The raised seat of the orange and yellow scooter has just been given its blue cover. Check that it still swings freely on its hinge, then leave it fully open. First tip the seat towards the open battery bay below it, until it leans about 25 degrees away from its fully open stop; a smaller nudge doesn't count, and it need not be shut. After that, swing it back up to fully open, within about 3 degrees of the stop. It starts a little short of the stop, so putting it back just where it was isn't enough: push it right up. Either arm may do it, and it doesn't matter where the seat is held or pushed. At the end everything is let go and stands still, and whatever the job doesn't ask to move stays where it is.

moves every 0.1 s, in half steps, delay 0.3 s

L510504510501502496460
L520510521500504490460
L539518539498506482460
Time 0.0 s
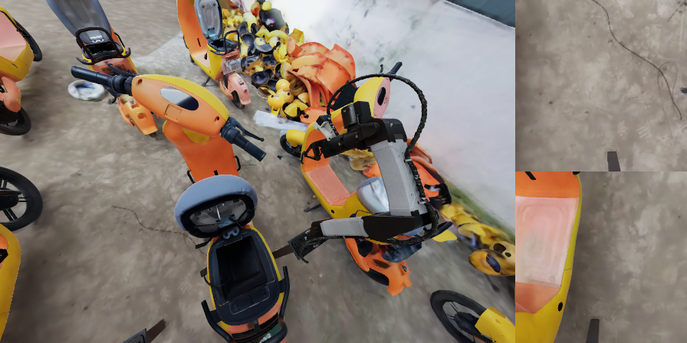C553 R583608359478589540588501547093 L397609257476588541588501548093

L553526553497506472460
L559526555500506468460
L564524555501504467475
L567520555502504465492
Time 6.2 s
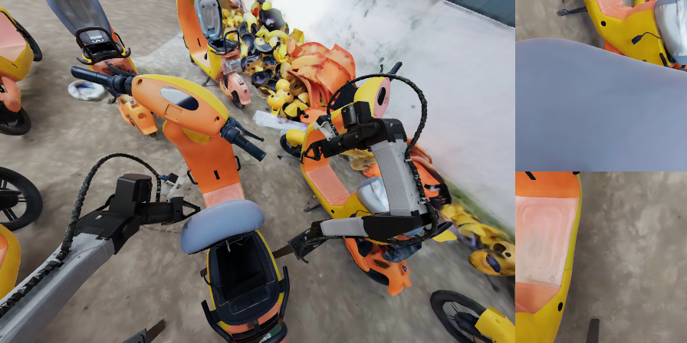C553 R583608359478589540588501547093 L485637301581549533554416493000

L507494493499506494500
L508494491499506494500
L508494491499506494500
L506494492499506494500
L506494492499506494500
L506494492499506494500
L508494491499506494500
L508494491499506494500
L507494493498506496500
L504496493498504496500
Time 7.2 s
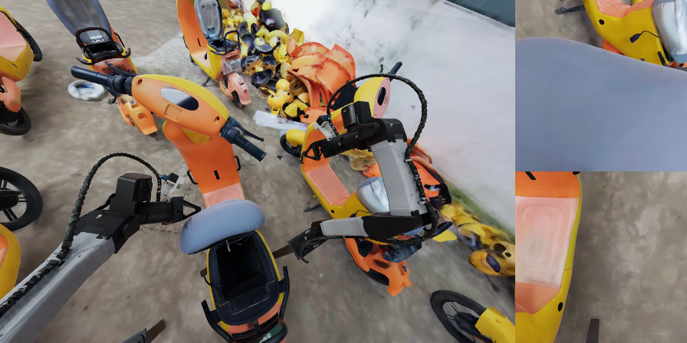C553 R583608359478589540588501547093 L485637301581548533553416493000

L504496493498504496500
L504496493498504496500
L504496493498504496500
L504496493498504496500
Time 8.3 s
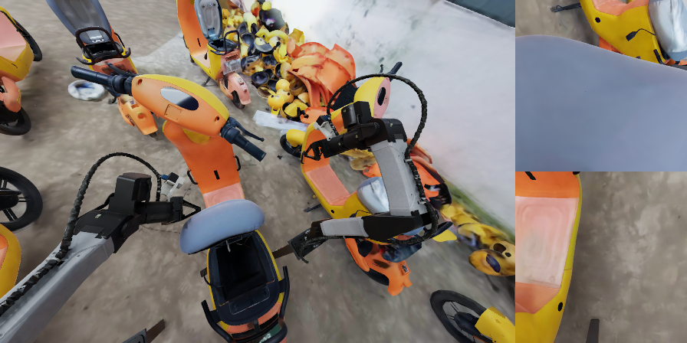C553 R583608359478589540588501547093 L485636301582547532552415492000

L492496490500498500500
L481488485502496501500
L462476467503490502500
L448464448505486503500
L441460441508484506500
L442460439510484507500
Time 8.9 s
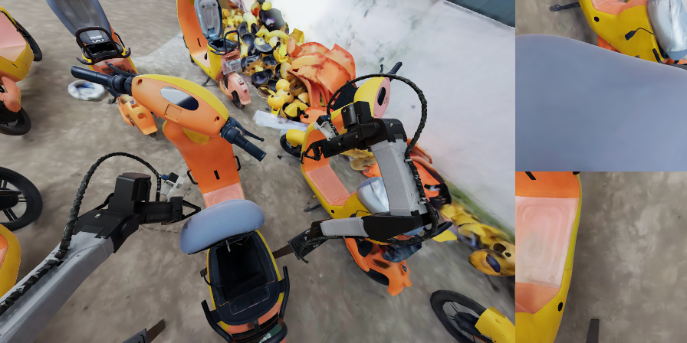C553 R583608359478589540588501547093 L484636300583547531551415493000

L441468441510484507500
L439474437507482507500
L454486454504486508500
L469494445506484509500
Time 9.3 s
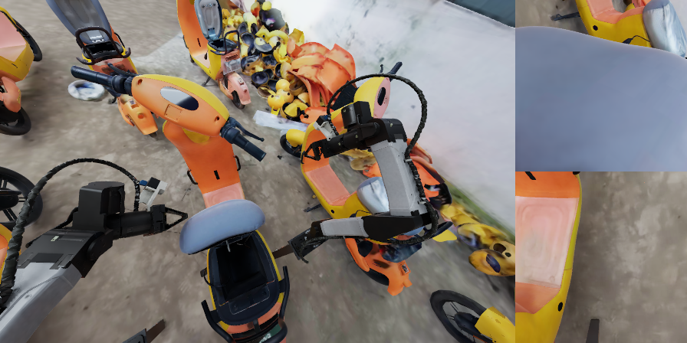C553 R583608359478589540588501547093 L476628292580546538552415493000

L483504433508482510500
L498518421508476510500
L508518428511470512500
L517526439511466512500
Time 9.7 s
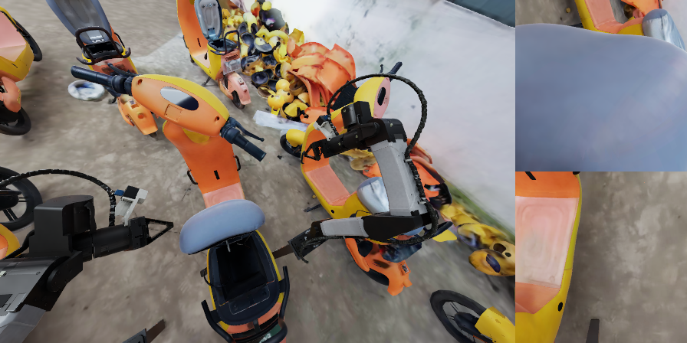C553 R583608359478589540588501547093 L471624282578545544553415493000

L506520473509468508500
L504520483512462508500
L507522486513458509500
L513528480512460508500
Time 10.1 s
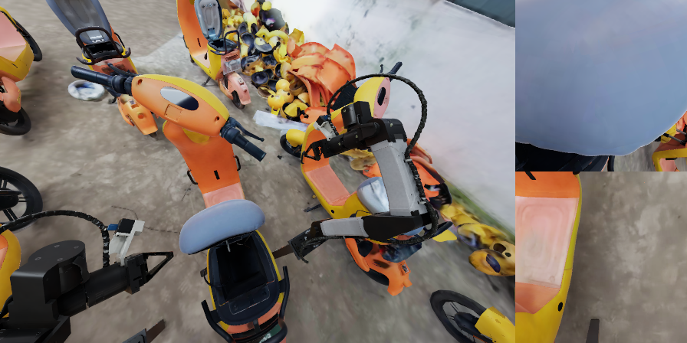C553 R583608359478589540588501547093 L476627265574546549556417492000

L519522508515454506500
L524524543518448505500
L524530560517448504500
L519522576519446501500
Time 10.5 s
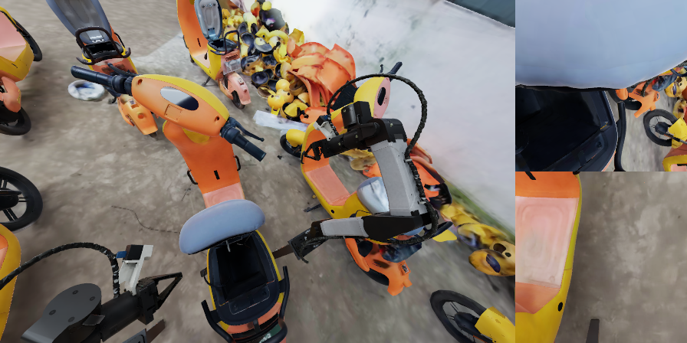C553 R583608359478589540588501547093 L483632255571547553559420492000

L516504591524444497500
L500480599524450492500
L482464601521458487500
L459446607517460482500
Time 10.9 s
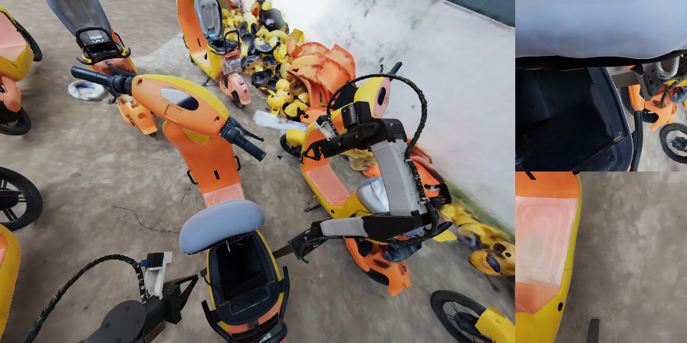C553 R583608359478589540588501547093 L492641257562552559565424497000

L452426610515462478500
L468428582513472480500
L471438579510476482500
L457436596508468484500
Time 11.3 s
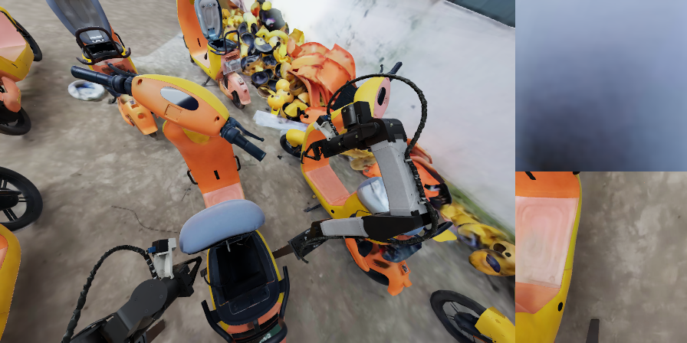C553 R583608359478589540588501547093 L490644269551553568566426508000

L454436597510464485500
L449440603511462488500
L446446604508462488500
L448448598511464491500
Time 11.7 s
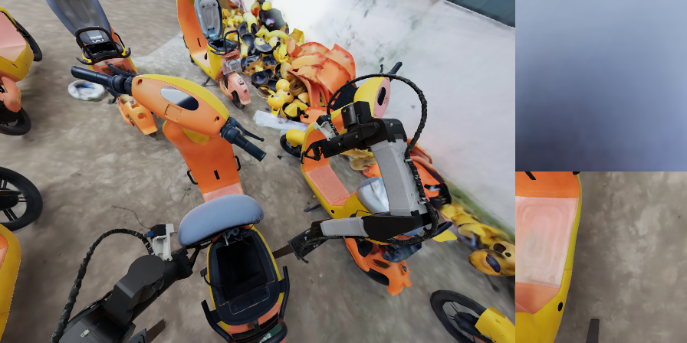C553 R583608359478589540588501547093 L488641277552554566562423515000

L447452597512462493500
L449456586511464495500
L453456577512468496500
L454458571512470496500
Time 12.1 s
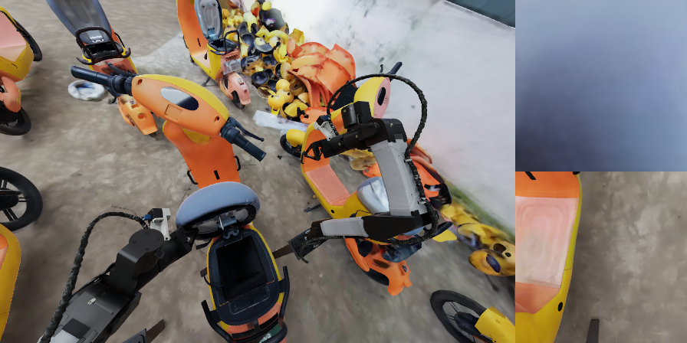C553 R583608359478589540588501547093 L485640287548556567557422525000

L456458565514472497500
L461460558513472499500
L459460557514472500500
L460460555514474500500
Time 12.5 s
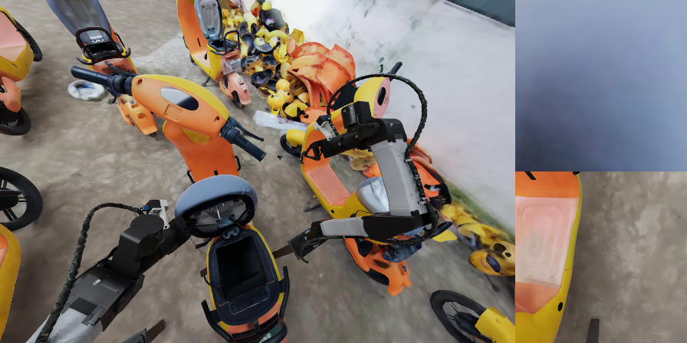C553 R583608359478589540588501547093 L482639294545558568554422531000

L457464556512474501500
L458466551513474502500
L459466550513474502500
L460470548512474501500
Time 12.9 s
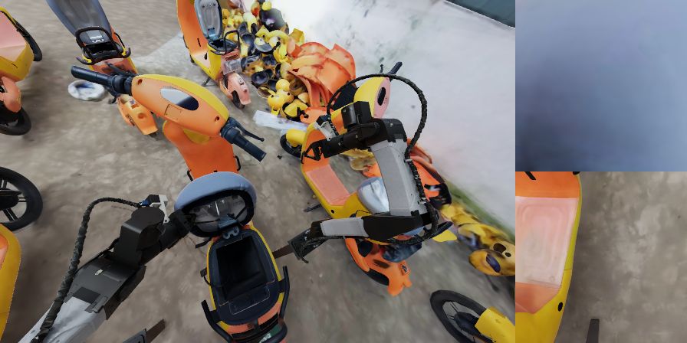C553 R583608359478589540588501547093 L481638297544559568553422534000

L459470550512474501500
L461470546512476501500
L463470540513476502500
L465472534513478502500
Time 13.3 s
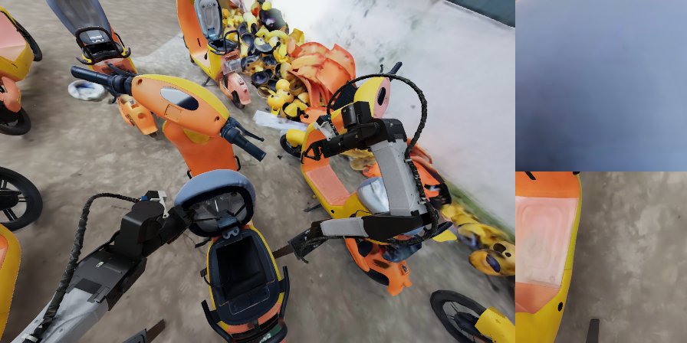C553 R583608359478589540588501547093 L480637300543559568552422536000

L465472534515478503500
L465472534515478503500
L465472534515478503500
L465472534515478503500
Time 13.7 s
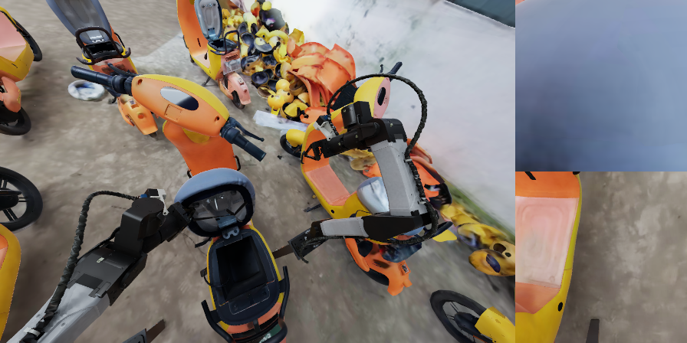C553 R583608359478589540588501547093 L480637301542560568551422537000

L465472534515478503500
L466474532515478503500
L472476524512482503500
L477478513511486505500
L485480487508492503500
L495482461502498501500
L485472437
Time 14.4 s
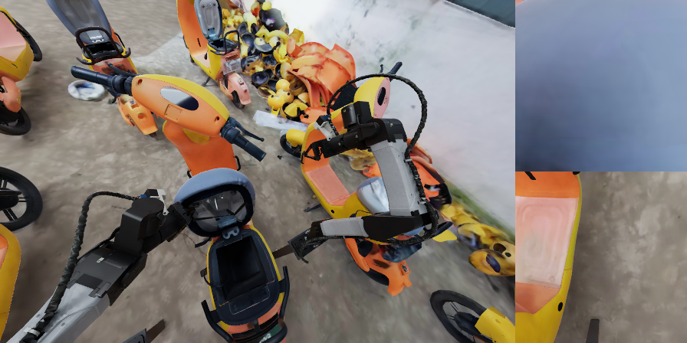C553 R583608359478589540588501547093 L480637301542560568550422538000

L478476418496500502500
L475488420493500503500
L476498428491500503540
L476510440489500505540
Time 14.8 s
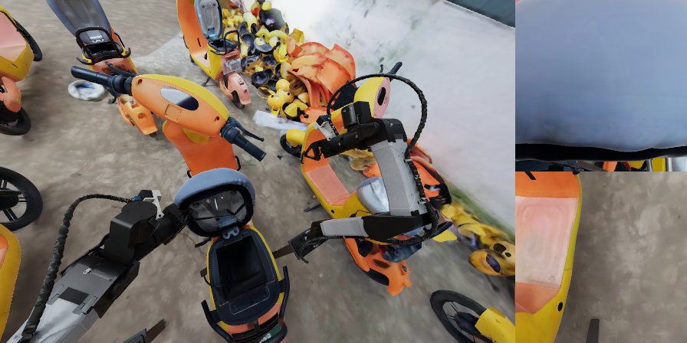C553 R583608359478589540588501547093 L478631298542557571549420535000

L477514445488500507540
L480514450491502506540
L483512457491502506540
L486514464494502505527
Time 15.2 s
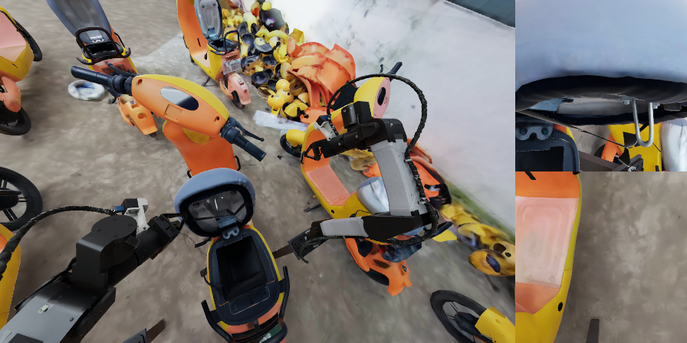C553 R583608359478589540588501547093 L475626289542556571548419535042

L490516472494502505511
L492514473495502504500
L490512472497502505500
L490508472497502505500
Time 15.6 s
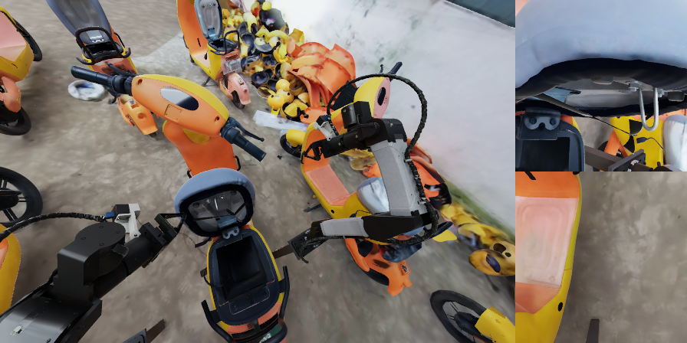C553 R583608359478589540588501547093 L473625285542557570548420536090

L490508472497502505500
L491512477497502505500
L493512481
L496512485
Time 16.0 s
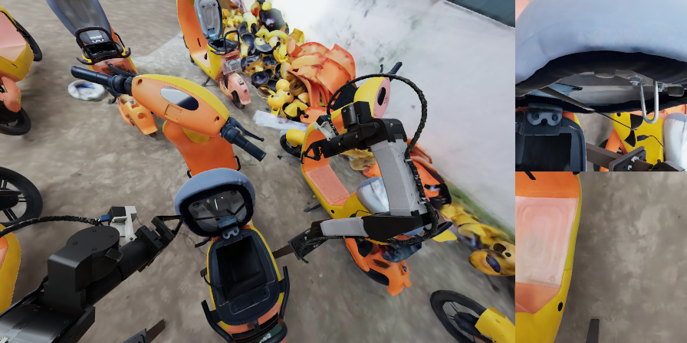C553 R583608359478589540588501547093 L472624283542558570548420537091

L497512486
L497512486
L496512488
L496510488
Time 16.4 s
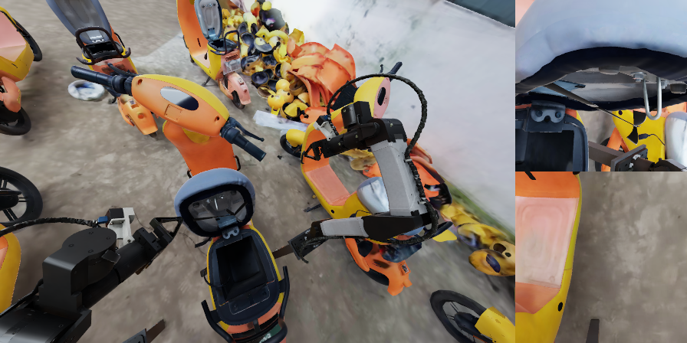C553 R583608359478589540588501547093 L471624282542558569549421537091

L497512486
L496510488
L496512488
L496512488
L496510488
L496510488
L496510488
L496510488
L496510488
L498512489
L498512492
L499510497
L499508497
L501506498
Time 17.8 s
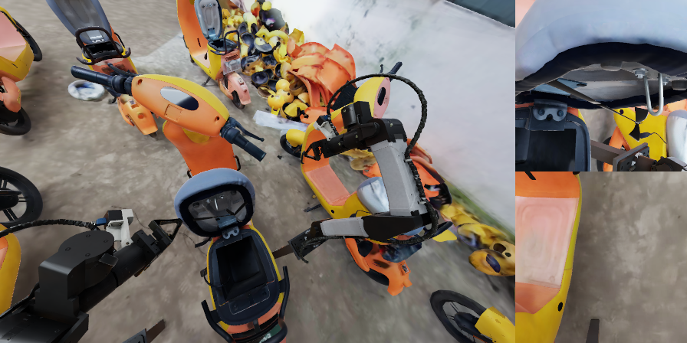C553 R583608359478589540588501547093 L471624281542559569549421537091

L501506498
L500506500
L500506500
L500506500
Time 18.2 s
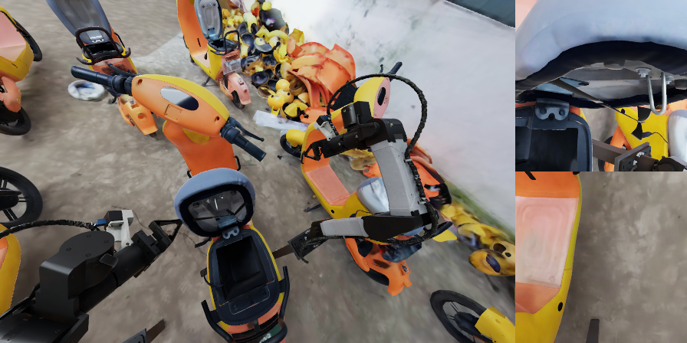C553 R583608359478589540588501547093 L471625280542559569550421537091

L501506498
L500506500
L501506498
L501506498
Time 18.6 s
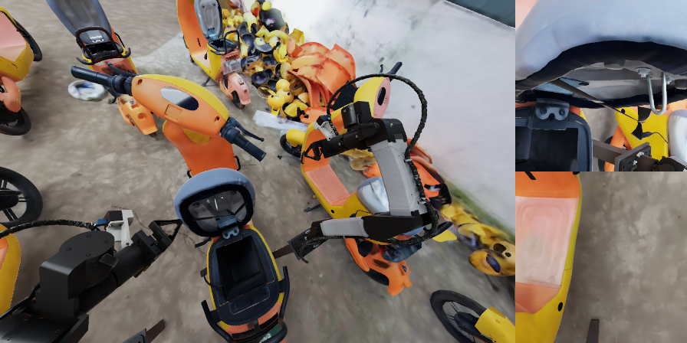C553 R583608359478589540588501547093 L471625280542559569550421537091

L501506498
L500506500
L500506500
L500504500
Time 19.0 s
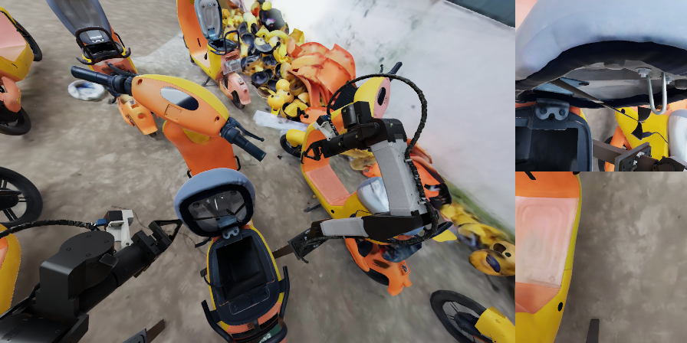C553 R583608359478589540588501547093 L471625280542559569550421537091

L501504498
L501504498
done
